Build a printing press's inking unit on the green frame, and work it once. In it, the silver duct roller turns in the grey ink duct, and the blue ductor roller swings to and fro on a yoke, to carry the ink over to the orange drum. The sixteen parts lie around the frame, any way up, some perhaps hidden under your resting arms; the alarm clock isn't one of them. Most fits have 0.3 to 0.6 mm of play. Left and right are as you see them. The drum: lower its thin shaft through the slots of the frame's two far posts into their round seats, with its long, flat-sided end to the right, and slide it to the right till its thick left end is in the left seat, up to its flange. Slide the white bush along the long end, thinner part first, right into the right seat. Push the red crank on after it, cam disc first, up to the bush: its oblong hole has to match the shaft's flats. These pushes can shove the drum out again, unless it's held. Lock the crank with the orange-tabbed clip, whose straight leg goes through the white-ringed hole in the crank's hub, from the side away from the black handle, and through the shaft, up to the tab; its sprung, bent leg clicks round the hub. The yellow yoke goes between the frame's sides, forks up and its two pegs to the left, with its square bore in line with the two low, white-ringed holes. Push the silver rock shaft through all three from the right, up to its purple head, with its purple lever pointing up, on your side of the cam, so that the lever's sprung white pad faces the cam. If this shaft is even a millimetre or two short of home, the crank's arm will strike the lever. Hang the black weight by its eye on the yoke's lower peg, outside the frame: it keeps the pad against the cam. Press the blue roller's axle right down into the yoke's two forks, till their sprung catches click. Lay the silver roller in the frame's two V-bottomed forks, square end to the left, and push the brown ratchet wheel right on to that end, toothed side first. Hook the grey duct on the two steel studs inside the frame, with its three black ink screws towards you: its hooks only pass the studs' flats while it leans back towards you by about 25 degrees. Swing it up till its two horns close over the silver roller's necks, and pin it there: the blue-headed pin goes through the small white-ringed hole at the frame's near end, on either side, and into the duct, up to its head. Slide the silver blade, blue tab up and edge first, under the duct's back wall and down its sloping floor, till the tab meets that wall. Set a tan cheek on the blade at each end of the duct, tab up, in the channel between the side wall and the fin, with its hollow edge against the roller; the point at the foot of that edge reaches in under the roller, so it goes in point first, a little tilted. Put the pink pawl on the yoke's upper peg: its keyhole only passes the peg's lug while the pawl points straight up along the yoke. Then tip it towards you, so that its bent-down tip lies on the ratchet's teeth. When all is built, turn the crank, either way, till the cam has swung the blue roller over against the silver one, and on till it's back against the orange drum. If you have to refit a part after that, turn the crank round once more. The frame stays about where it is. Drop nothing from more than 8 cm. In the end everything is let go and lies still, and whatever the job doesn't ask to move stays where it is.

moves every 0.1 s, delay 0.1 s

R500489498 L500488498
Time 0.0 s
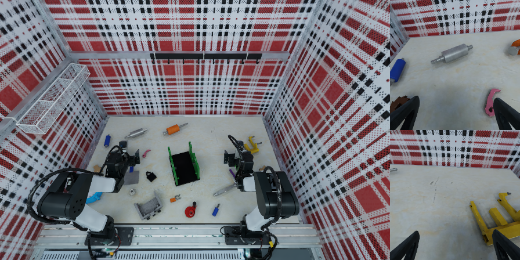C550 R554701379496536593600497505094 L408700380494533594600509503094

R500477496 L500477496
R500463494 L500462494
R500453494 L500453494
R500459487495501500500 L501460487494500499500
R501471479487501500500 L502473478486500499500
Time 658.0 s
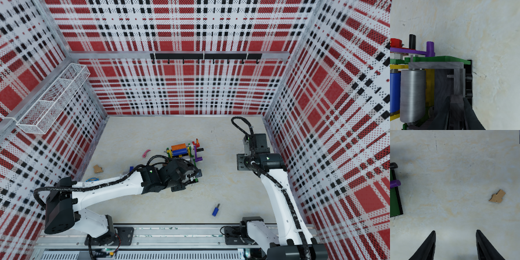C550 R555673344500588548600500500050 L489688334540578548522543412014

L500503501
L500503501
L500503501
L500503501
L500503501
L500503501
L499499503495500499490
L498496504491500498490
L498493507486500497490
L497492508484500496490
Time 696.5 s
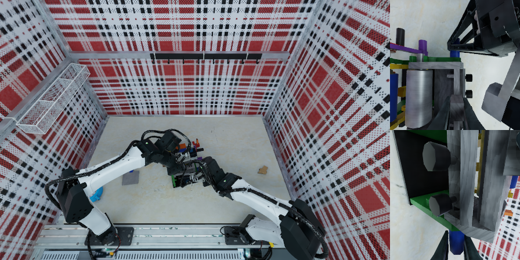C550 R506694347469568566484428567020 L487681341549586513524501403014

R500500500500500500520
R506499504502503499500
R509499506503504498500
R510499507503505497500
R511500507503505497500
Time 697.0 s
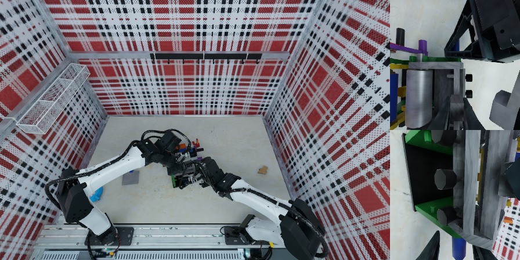C550 R503693345464568563483428568040 L487681341549586513524501403014

R512500507502505497500
R512500507502505497500
R512500507502505496500
R513500507503506496500
R513500508503506496500
R513501507503506496500
R513501507503506496500
R513501507503506496500
R514501507503506496500
R514501507503506496500
R513501507502505496500
R513501507502505496500
R513501507502505496500
R512501506502505496500
R512501506502505496500
R511501505502505496500
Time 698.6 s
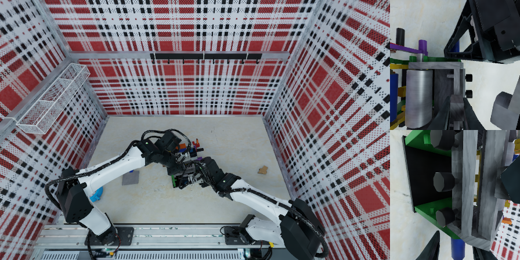C550 R503693345463568563483428567040 L487681341549586513524501403014

R510501505502504497500
R510501505502504497500
R510501505502504497500
R509501504502504497500
R509501504502504497500
R509501504502504497500
R510501505501504497500
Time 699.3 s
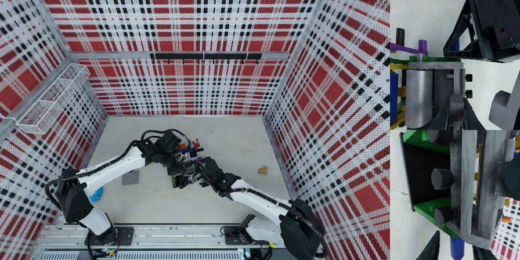C550 R503693346464568564483428567040 L487681341549586513524501403014

R510501505501504497500
R509501504501504497500
R509501504501503497500
R509501504501503497500
R509501504501503497500
R509501504501503497500 L500501501500500501524
R509502504501503497500 L500501501500500501524
R508501503501503497500 L500501501500500501520
R508501503501503497500 L503492501502500498500
R508501503501503497500 L504486501504500496500
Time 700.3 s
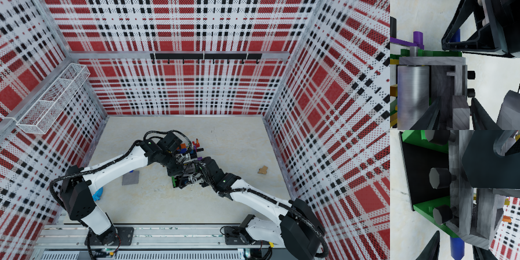C550 R504693346465568564483428567040 L486685340545589510525498403037

R508501503501503498500 L505485502504500496500
R508501503501503498500 L505485502505500496500
R507502502501502498500 L505485502505501495500
R506502502 L506485502505501495500
R506501502 L506485501504501495500
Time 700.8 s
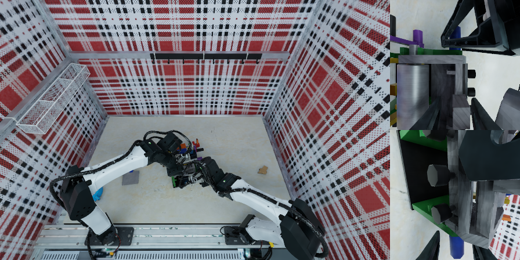C550 R504693346466568565483428567040 L486685340544589510525499403037

R506502502 L506485502504500495500
R506502502 L506485501504500495500
R506502502 L506485501504501495500
R506502502 L506485502504501495500
R506502502 L506485502504501495500
R505502501 L506485501504501495500
R504502500 L506485501504500495500
R503502499 L506485501504501495500
R502502499 L506485501504501495500
R502502499 L506485501504501495500
R502502499 L506485501504501495500
R502502499 L506485501504501495500
R502502498 L506485501504501495500
R501502498 L506485501504501495500
R501502498 L506485501504500495500
R501502498 L506485501504500495500
R501502498 L506485501504501495500
R501502498 L506486501504501495500
R501502498 L505486501504501496500
R501501498 L506486501504501496500
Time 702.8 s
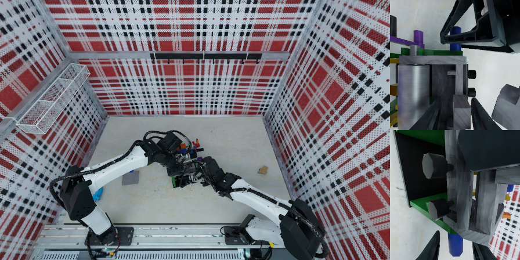C550 R505693347467568566483427567040 L486685341545589510525499403037

L505486501504500496500
L505486501504500496500
L505486501504500496500
L505486502504500496500
L504486502504500496500
L504487502504500496500
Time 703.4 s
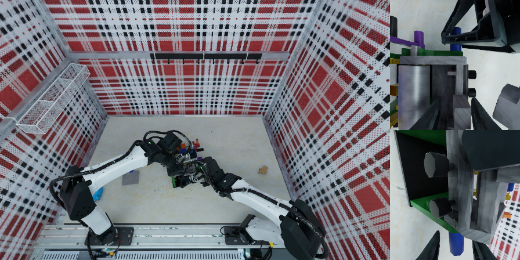C550 R505693347467568566483427566040 L486685341545589511525499403037

L504487502503500496500
L503487502503500496500
L503488501503500496500
L504488501503500496500
R504493493 L499479498503501496500
R508486485 L493470497503501496500
R510480481 L488461495503501496500
